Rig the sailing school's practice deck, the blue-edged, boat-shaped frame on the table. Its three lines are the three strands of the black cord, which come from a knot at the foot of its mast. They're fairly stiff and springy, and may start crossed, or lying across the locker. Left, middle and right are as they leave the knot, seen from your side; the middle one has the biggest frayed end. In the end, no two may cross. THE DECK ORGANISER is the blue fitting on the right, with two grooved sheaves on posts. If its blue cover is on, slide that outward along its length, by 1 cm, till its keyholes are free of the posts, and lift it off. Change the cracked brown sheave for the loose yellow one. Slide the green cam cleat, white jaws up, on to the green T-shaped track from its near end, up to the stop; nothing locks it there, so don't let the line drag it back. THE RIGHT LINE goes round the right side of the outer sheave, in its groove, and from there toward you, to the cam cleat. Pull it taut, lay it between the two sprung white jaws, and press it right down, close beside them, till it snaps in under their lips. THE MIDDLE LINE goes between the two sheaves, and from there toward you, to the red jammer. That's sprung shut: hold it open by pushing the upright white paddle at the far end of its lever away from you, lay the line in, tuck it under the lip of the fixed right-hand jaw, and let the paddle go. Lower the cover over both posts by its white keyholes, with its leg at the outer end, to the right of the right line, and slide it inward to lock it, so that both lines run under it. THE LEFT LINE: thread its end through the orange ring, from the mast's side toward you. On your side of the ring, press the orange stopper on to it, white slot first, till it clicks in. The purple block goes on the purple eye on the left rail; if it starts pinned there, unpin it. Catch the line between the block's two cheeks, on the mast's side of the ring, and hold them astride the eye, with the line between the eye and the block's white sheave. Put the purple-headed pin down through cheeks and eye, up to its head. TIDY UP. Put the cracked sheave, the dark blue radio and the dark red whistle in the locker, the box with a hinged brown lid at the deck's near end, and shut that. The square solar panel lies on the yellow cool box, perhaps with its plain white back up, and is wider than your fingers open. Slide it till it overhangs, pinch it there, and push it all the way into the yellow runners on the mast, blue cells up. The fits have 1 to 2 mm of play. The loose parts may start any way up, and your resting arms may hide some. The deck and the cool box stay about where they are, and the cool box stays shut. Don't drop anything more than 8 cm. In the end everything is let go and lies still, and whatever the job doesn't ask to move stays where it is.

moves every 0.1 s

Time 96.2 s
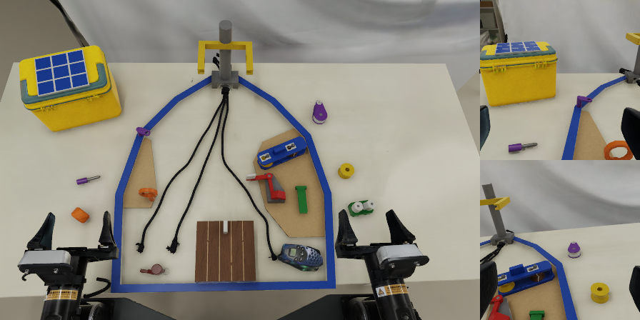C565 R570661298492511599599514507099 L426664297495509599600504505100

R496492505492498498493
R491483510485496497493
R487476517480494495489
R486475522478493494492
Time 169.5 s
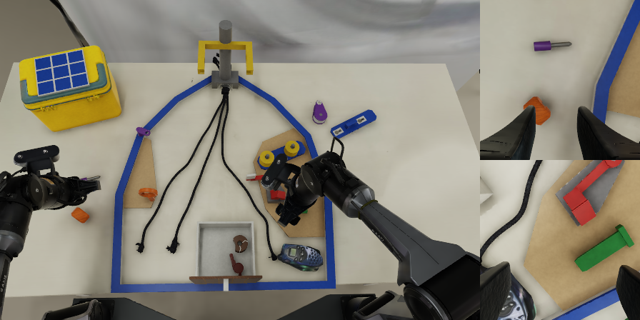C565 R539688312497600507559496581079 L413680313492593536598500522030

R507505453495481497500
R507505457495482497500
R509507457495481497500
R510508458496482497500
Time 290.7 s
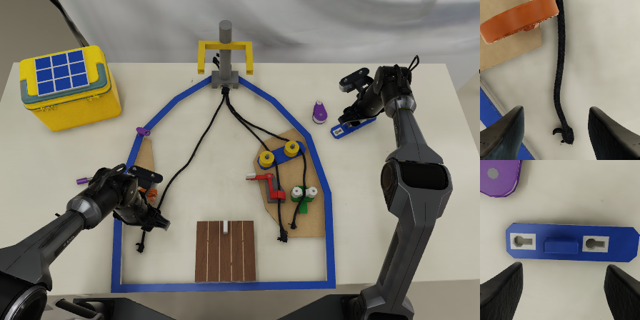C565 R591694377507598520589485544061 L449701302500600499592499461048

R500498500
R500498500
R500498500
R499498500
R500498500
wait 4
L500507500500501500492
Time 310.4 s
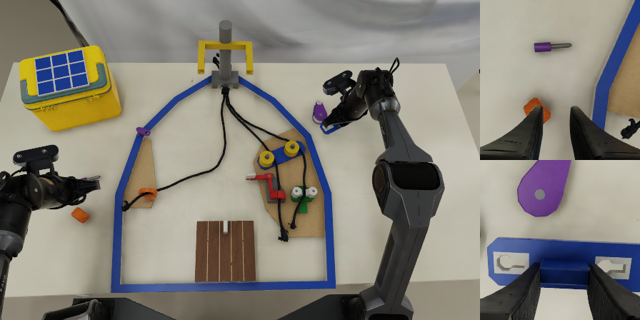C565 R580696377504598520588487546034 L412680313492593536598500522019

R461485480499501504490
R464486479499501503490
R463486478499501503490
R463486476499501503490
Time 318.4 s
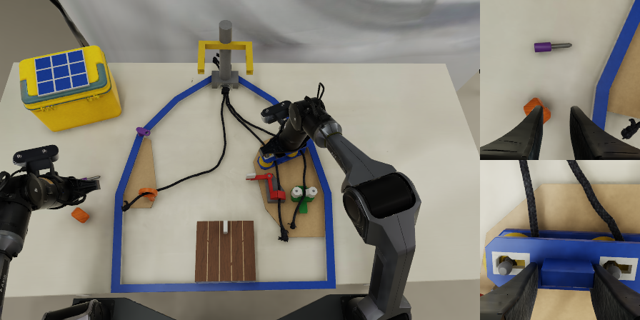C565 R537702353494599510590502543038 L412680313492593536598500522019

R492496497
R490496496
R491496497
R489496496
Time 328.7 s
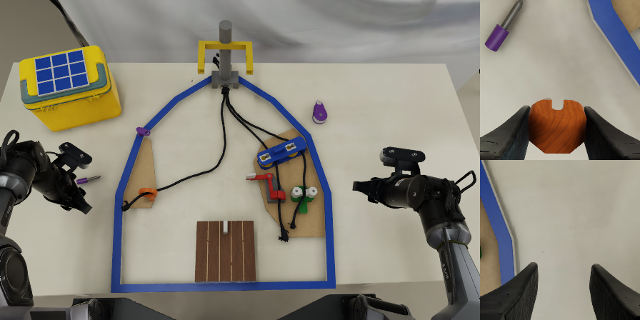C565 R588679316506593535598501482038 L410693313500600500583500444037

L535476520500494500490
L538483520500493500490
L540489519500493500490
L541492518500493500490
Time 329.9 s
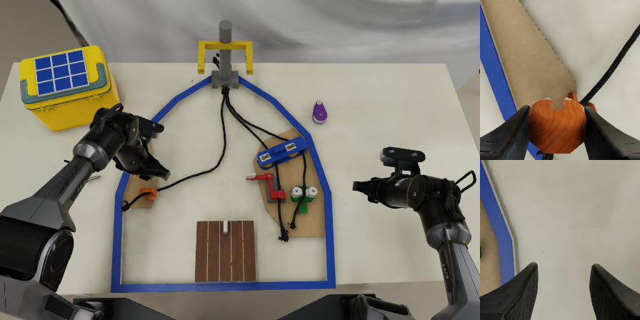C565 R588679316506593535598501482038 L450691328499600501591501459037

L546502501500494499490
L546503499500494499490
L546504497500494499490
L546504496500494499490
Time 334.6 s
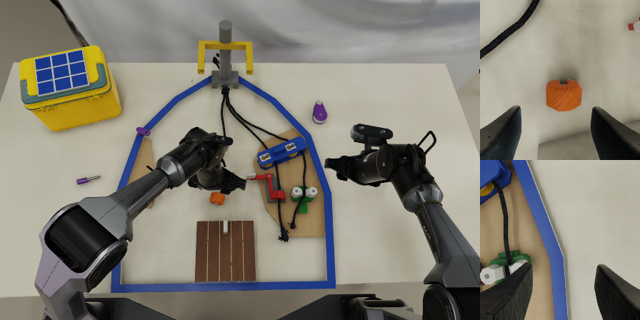C565 R572679327498596529598507482046 L491695322506600502597495475052

R469503511496500503505 L467489499495502497500
R465504511495501503505 L463492497494502496500
R459505512494501503500 L458492497493502494500
R467505509495501503500 L466494497494502496500
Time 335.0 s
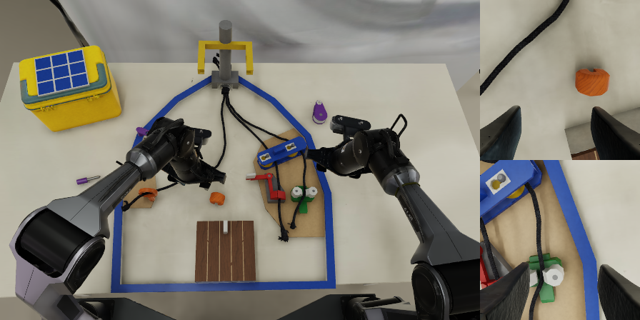C565 R560681332495597524598509482050 L479691323513599498596487474052

R467505506496500502505 L468495494495502495500
R463506505495501502505 L467495492496503493500
R457507505495501502500 L463495491496503491500
R466506503496501502500 L470496493496502493500
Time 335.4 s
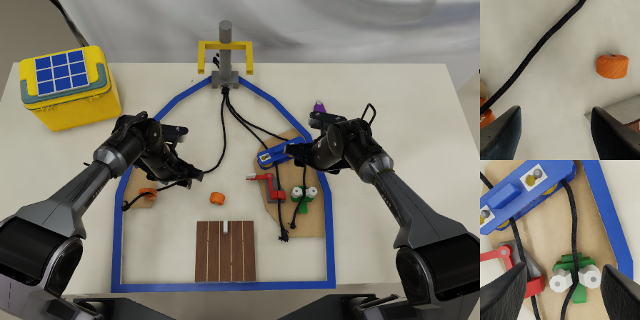C565 R550683334494598520598510481055 L470689322520598495594480472052

R466507500496501501505 L472497492497502493495
R463508499495501501505 L472497490498502492495
R457509498494501501500 L469496488499502490500
R466508497495501501500 L475498490499502492500
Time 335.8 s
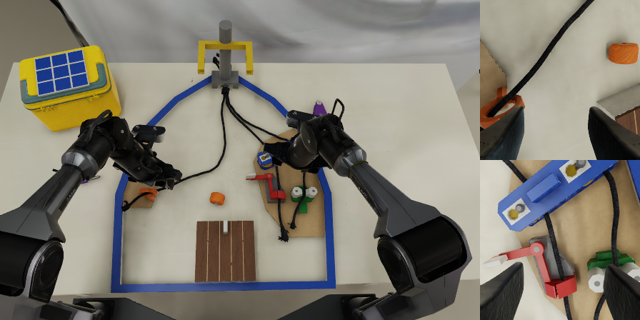C565 R536686335493599515598510481059 L460687321530595496591471471048

R466508495496501500505 L477498489500502492500
R464509493496501500505 L477498488501501491500
R458511492495501500500 L475497487502501489500
R467509492496501500500 L480498489502501491500
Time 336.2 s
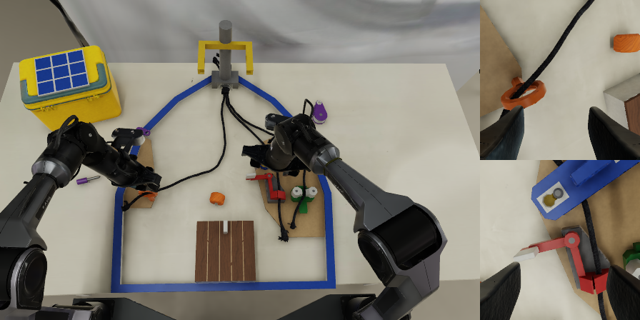C565 R526688334493599512598509480064 L453686319537593498588464470048

R467510490495501499500 L482498489503501492500
R466510488495501499500 L482498488504500491500
R460512486495501499500 L480498487505500490500
R469510487496501499500 L485498489504500492500
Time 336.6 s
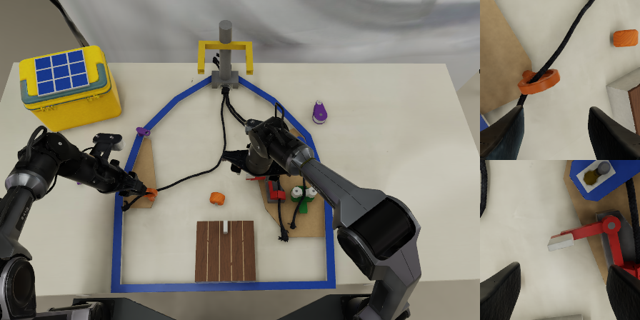C565 R514692331495600507598506479064 L446684316546588505585458467048

R469511485496501499500 L487499490505500492500
R468512483496501498500 L486499489507499492500
R463514480496501498500 L484499488508499491500
R471511483496501498500 L488499491507499493500
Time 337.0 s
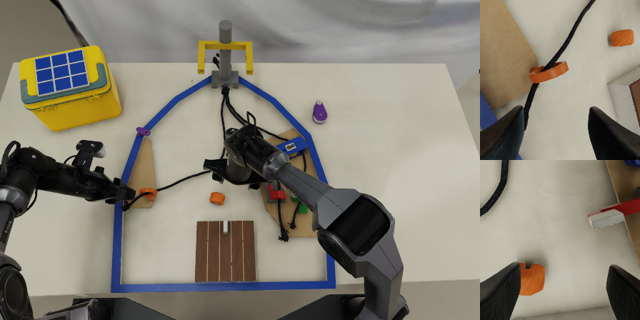C565 R503697326497600504598504478064 L440684314553584514582454465048

R474516483496501498500 L489500492508499493500
R475521482496501497500 L488501492509498493500
R473525480495501496500 L486501491511498493500
R481518484496501497500 L491501494508499495500
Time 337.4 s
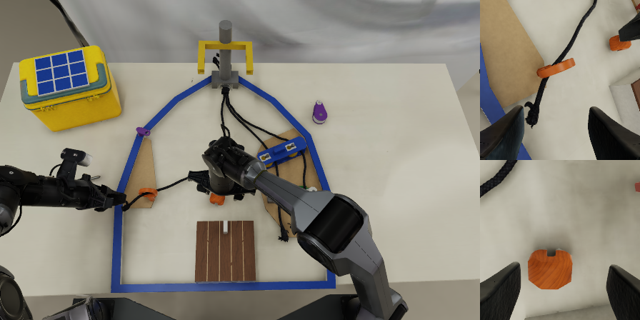C565 R495704321500600500598500478064 L436684312557578524580453462048

R490508489 L489504494510498495500
R497501495 L486507494513497494500
R499498497 L489514494510498494500
R499499496 L495517495506500495500
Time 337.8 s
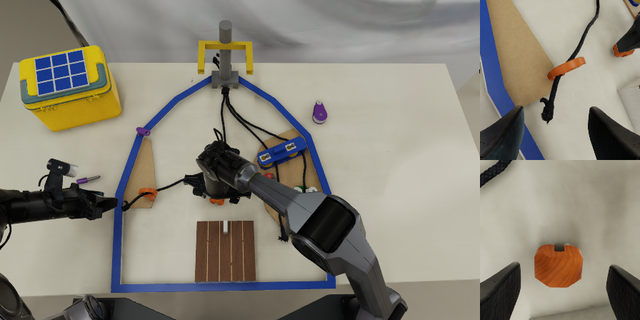C565 R494705320501600500597499478064 L432686311560572535579455458048

R500499496 L500519496502501495500
R499499497 L501518496499501495500
R499499497 L501516496499501496500
R499499498 L501514496498501496500
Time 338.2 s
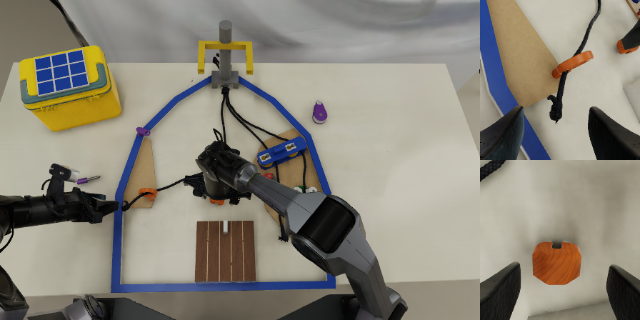C565 R494705320502600499597498477064 L431691310562570535577454455048

L502513496498500496500
L503512496498500496500
L503512495498500496500
L503510495498500496500
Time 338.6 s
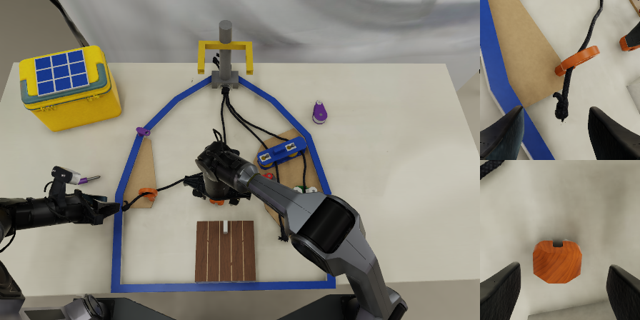C565 R494705319502600499597498477064 L431693310563569535576453455047

L503507495498500497500
L503505496498500497500
L503504496498500497500
L503503496498500497500
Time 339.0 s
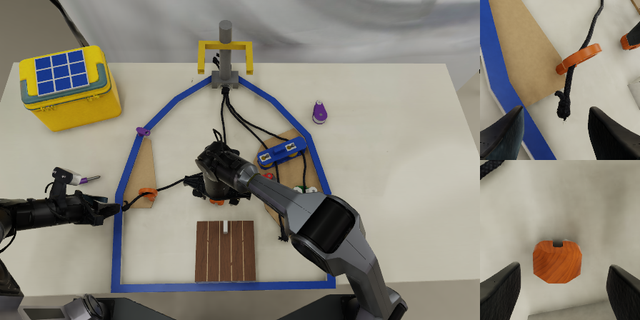C565 R494705319502600499597498477064 L431694310564569534576453455047

L503503496498500497500
L503502497
L503501497
L502500498
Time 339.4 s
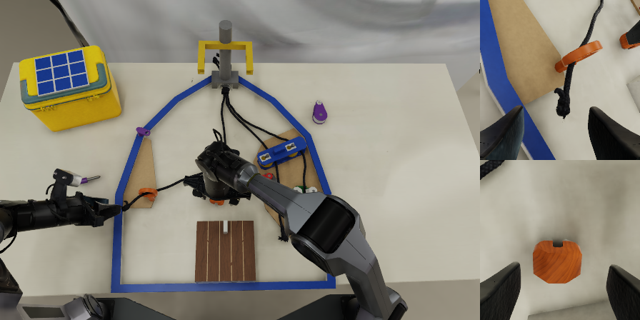C565 R494705319502600499597498477064 L431695310565569534575451456047

L501499499
L501499499
hold
hold
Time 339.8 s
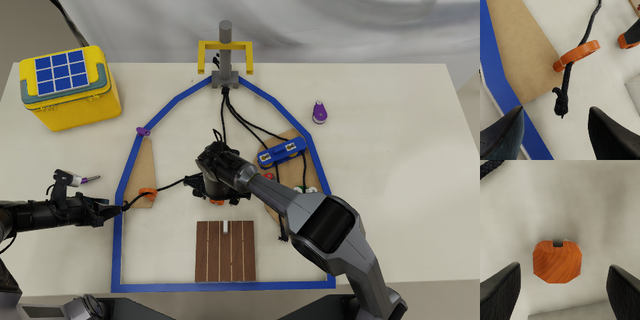C565 R494705319502600499597498477064 L432695309565568533575450456047

hold
hold
R497502502500498500500
R494503503
R495508503
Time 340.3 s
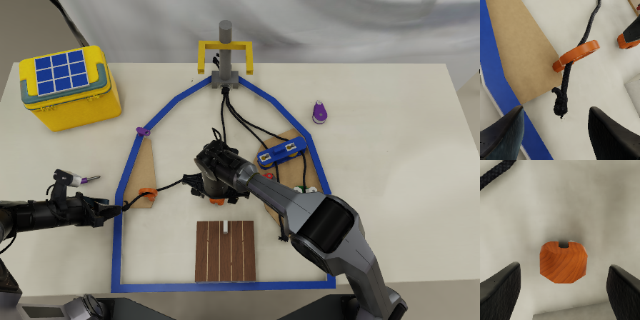C565 R493704320501600499597499477064 L432695309565568533574450456047

R498513500
R500516499
R500516500
R501516500
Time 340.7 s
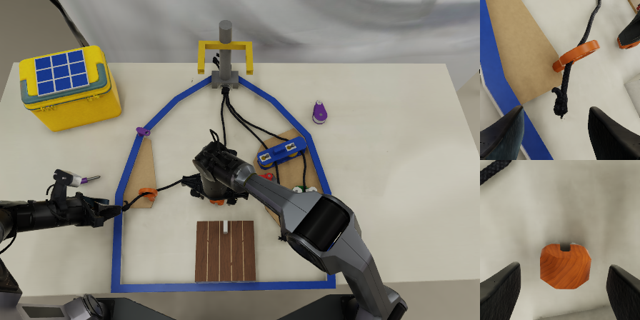C565 R493706320502600499597498478064 L432695309565568533574450456047

R501514500
R501514500
R500514500
R500512500
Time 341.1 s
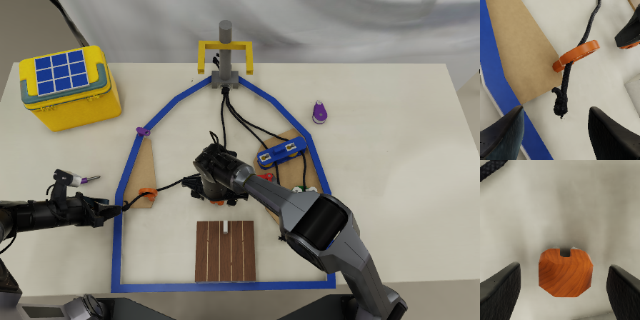C565 R493709320502600499597498478064 L432695309565568533574450456047

R501511499
R501509499500498500492
R501508500500498500492
R500507500500498500485
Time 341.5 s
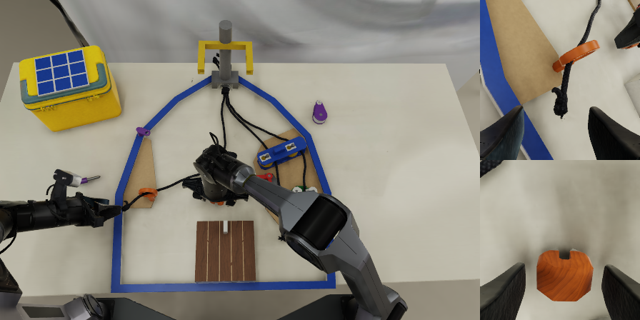C565 R493710320502600499598498478054 L432695309565568533574450456047

R500506500500499500485
R500506500500499500485
R501505499500500500485
R500503500500500500485
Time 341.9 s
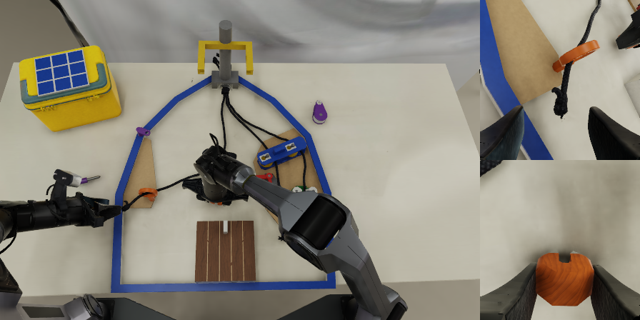C565 R493711320501600499598498479037 L432695309565568533574450456047

R500502500500500500485
R500502500500500500492
R500502500500500500492
R500502500500500500492
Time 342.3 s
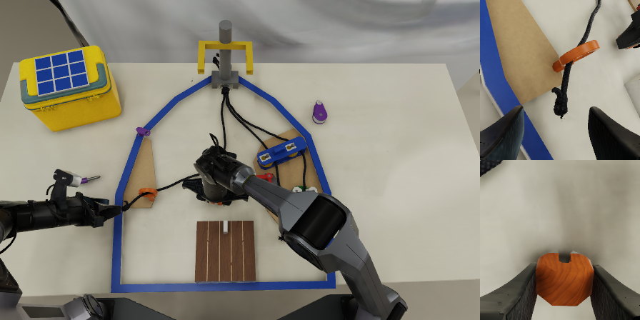C565 R493711320501600499598498479037 L432695309565568533574450456047

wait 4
R493488498500502503490 L505502501497499502500
R485475495500503507490 L510504501494499505500
R482470495500504508490 L511505502493498506500
R472465492500506512490 L511510504496498505500
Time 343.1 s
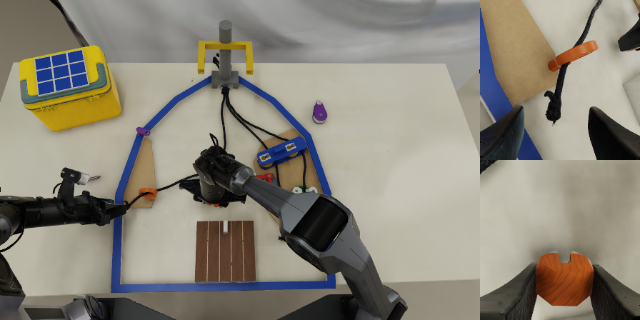C565 R490708318497600497597503477037 L435696310564571530576449459047

R465463492499509515490 L511515506498499504500
R468467493499508514490 L510514506
R466466493499509516490 L507511506
R463464492499509517490 L505508504
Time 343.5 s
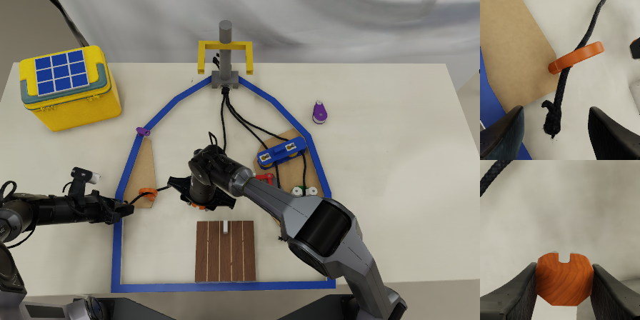C565 R482704315485599495594513470037 L438699311562573528577450459047

R468467494500508515490 L503506503
R466464493499509516490 L501504502
R465462492498510517490 L500503502
R470464494498508515490 L500503501
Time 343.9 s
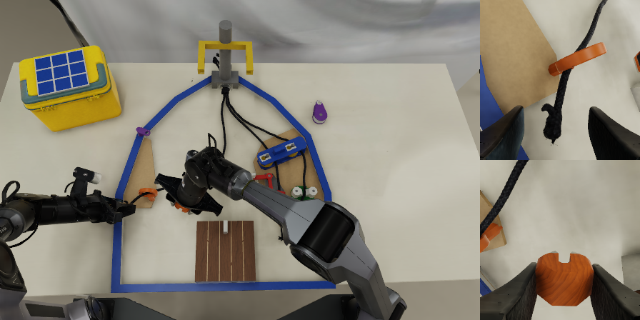C565 R471697311469595494587526458037 L439700311562573529577450459047

R470462493498508516490 L500502501501499501460
R472462494498508515490 L500502501500499501460
R473463494498507514490 L500502501500499501467
R479468495499505511490 L500501501500500500487
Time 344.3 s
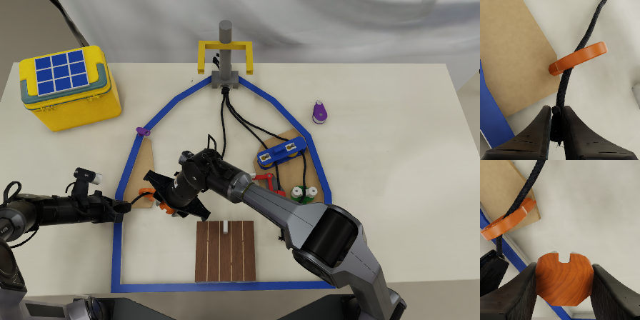C565 R464692309458590494580534451037 L439701311562573529577451459007

R482470496499505510490 L499501501500499500493
R484471497499504510490 L499500502500499500493
R485472497499504509490 L499500502500499500493
R487473497499503508490 L499500502
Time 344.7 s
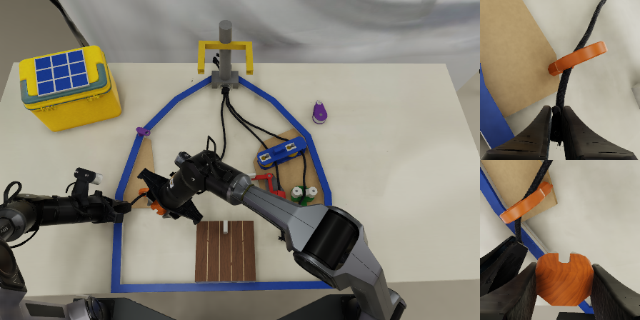C565 R459689307450587494575539446037 L439701311562573529577451459007

R489474497499503507490 L499500502
R489474498499503507490 L499500501
R489474498500503508490
R489474498500502508490
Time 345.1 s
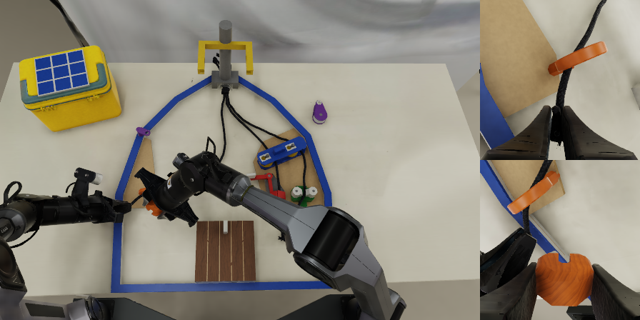C565 R457687306447585494571540443037 L439701311562573529577451459007

R491475498500502506490
R495479498500501504490
R497481499501500503490
R497481500501500503490
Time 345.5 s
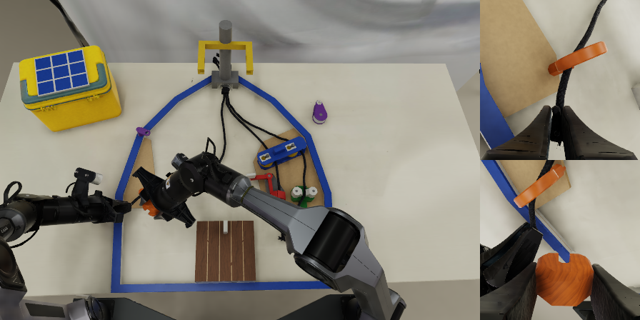C565 R455686306445583494569542441037 L439701311562573529577451459007

R497481500502500503490
R497481499502500503490
R497484499501499503490
R498489500
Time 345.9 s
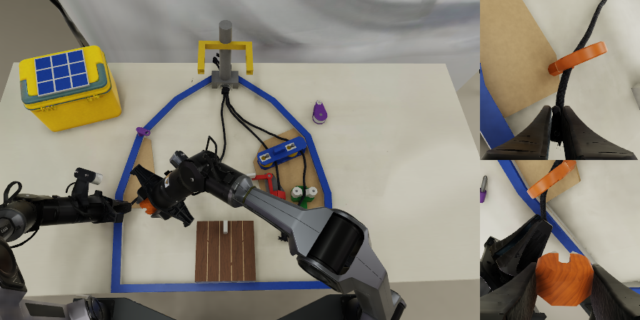C565 R454682306442582495568545442037 L439701311562573529577451459007

R500496500
R502500499
R502501499
R502501500
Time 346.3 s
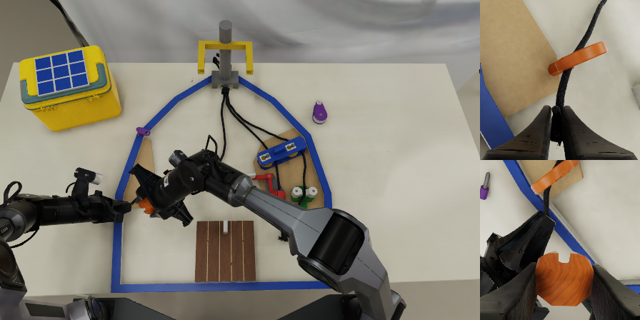C565 R454681306442581495568545442037 L439701311562573529577451459007

hold
hold
hold
hold
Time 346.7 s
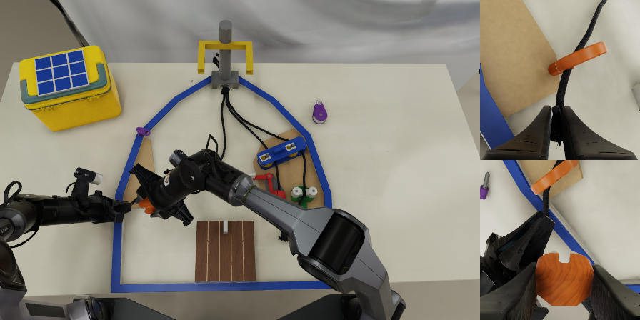C565 R454681306442581495568545442037 L439701311562573529577451459007

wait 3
L498495493498499502493
L496491485496498503493
R490504497 L495487478494497505493
R481507494 L495486473493498505493
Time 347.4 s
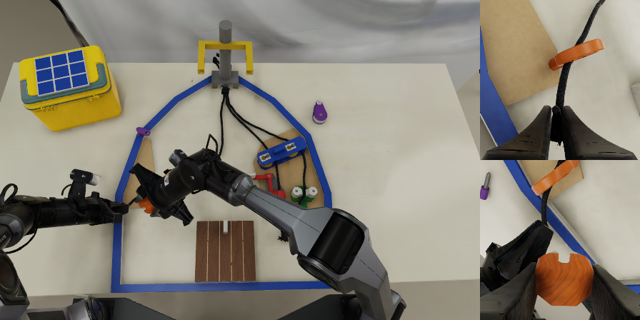C565 R454681306442581495568545442037 L438699309559575530580452464007

R482506494 L498490478494499503493
R481509493 L500491477494501502493
R481511493 L502491476494502501493
R482511495 L503491475494503501493
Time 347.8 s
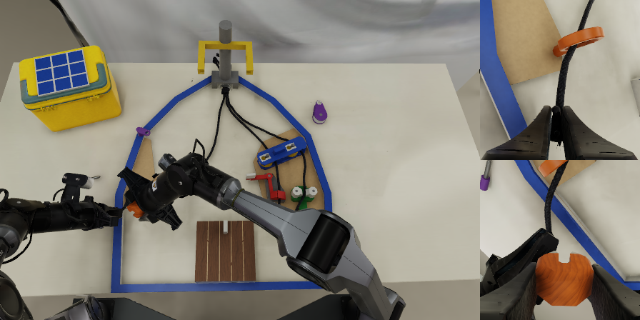C565 R447682304441581494567545441037 L435695305553579529584454471007

R486510495 L504493478494503500493
R491507497 L505494479494503500493
R495505499 L505494480494503500493
R497505499 L504494480495503501493
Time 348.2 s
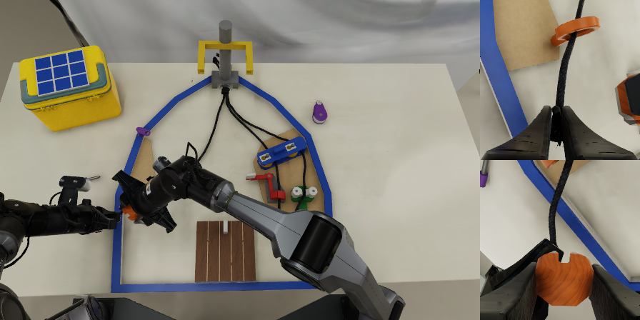C565 R445683303441581494568545441037 L435694302552581527585454474007

R498505499 L504494480495504501493
R498505499 L503494480495504501493
R498504500 L503495480494504501493
R498502500 L503496483495504500493
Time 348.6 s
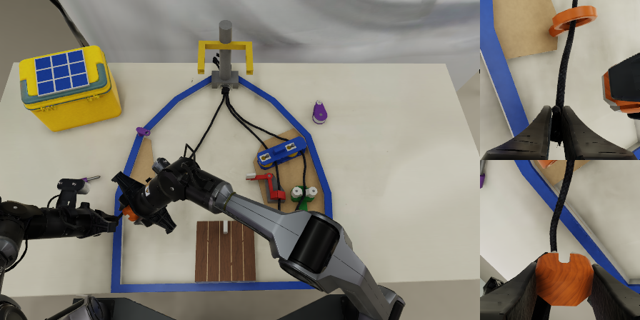C565 R445684302442581494568544442037 L435692299551583525586455476007

L503497486497504500493
L503498489498504500493
L503498489498504500493
L503499489498504500493
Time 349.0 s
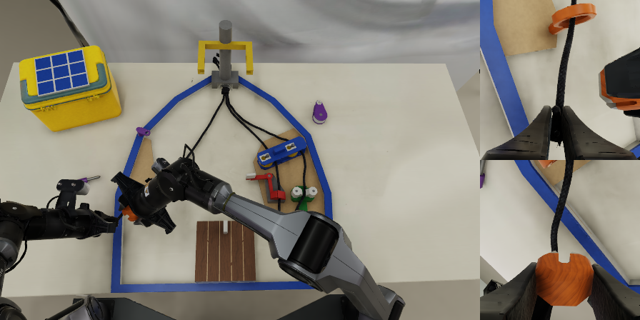C565 R445685302442582494568544442037 L435691299550583524586455477007

L503499489498504500493
L503499490498504500493
L503500493498503499493
L502501495
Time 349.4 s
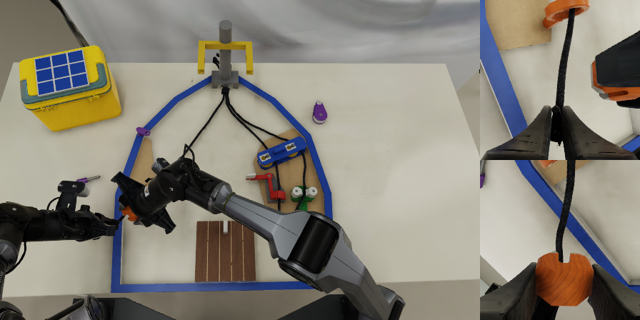C565 R445684302442581494568544442037 L436691297551583522585454475007

L501501497
L500501498
L500501498
L500501498
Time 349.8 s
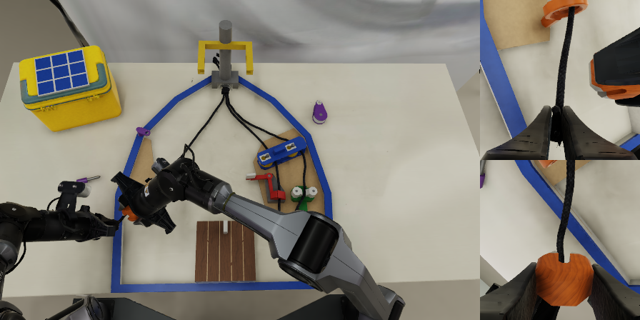C565 R445685302442582494568544442037 L436691297552583522585454475007

L500501498
hold
hold
hold
L499500497
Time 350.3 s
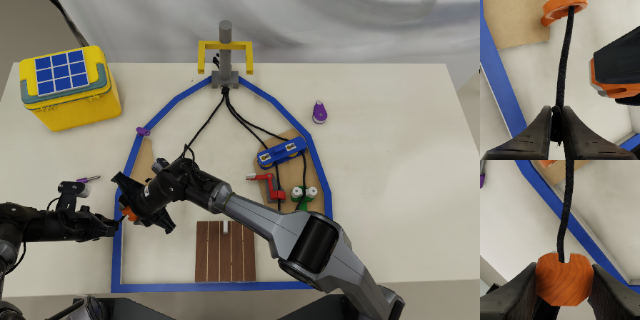C565 R445685302442582494568544442037 L436691297552583522585454475007

L498499495
L498499495
L499499496
L500499496
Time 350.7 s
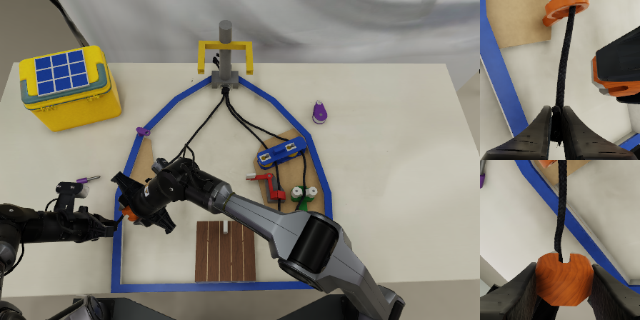C565 R445685302442582494568544442037 L435691297552582522585453475007

L500499496
L500500496
L500500496
L500500496
L500500496
L500500496
L500500496
L500500496
L500500496
L500500496
L500500496
R496502500501499500490 L501500496
R493505499502497500490 L501500496
R490507499503496500490 L500500496
R489508498503495500490 L501500496
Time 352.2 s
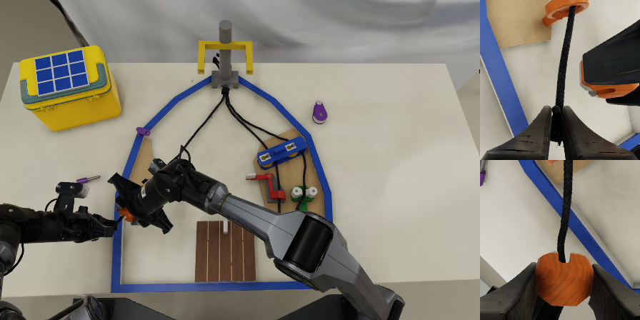C565 R442686302442581494569545444037 L435691297552582523585453475007

R493505499502496500490 L501500496
R497502499501497500490 L501500496
R496505499 L501500496
R494509498 L501500496
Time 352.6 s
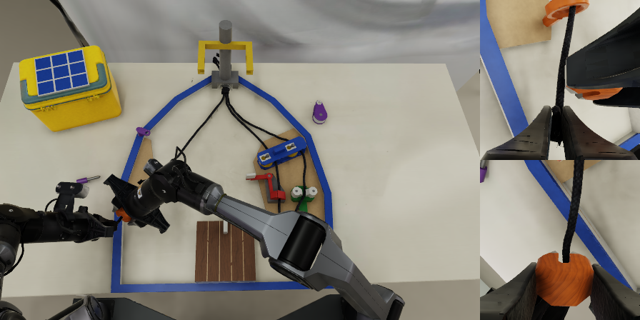C565 R441687303442581494570546446037 L435691297552582523585453475007

R492513498 L501500496
R491515497 L501500496
R490513498 L501500496
R490511499 L501500496
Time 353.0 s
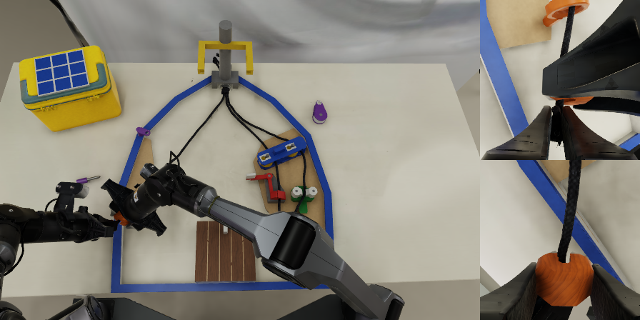C565 R438692302443582493571545446037 L435691297552582523585453475007

R490510500 L501500496
R491509500 L501500496
R493508500 L501500496
R493509499 L502499495
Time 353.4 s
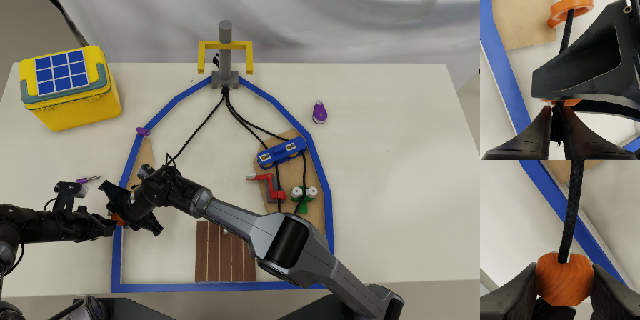C565 R436694302443582494571546447037 L434691297551583524586455476007

R493511498 L504499494
R492513498 L505498494
R494513498 L506498493498502499493
R496512498 L507498492498503498493
